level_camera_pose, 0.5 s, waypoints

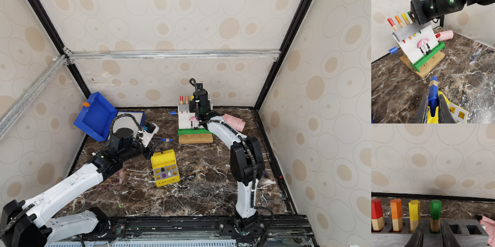R 65 640 689, -6 40 92, 100 1 6, 24. L -115 626 418, 68 40 62, 67 2 -74, 13. Camera 897, 0 77 64, 100 0 0
R516660422494540592600501506024 L471657354568540562567502426013

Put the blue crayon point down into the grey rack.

R510645408484548586592538496023 L470649363569492572571490431000
